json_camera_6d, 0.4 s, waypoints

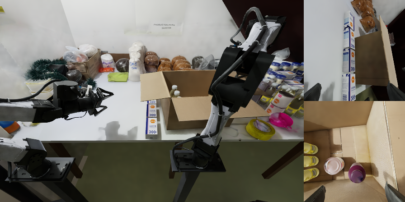R 360 -116 602, -4 39 92, 100 4 2, 80. L -218 0 629, 63 -14 77, 50 -68 -54, 92. Camera 557, 1 -80 -60
{"right": {"position": [0.360, -0.116, 0.602], "rotation": [0.024, -0.918, 0.395, 0.999, 0.036, 0.023], "gripper": 0.080}, "left": {"position": [-0.218, 0.000, 0.629], "rotation": [-0.595, -0.721, 0.355, 0.501, -0.678, -0.537], "gripper": 0.092}}

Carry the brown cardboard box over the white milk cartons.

{"right": {"position": [0.414, -0.114, 0.612], "rotation": [-0.041, -0.951, 0.308, 0.997, -0.018, 0.075], "gripper": 0.075}, "left": {"position": [-0.101, 0.037, 0.654], "rotation": [-0.801, -0.412, 0.435, 0.104, -0.811, -0.576], "gripper": 0.092}}
